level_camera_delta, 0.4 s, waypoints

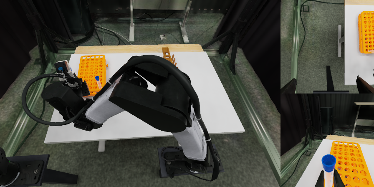R -248 417 357, -32 15 94, 95 2 32, 12. L -474 255 308, -1 90 44, 100 -3 8, 92. Camera 551, 3 83 56, 100 -3 0

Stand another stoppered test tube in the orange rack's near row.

R499526502499499498488 L500500500500500500500
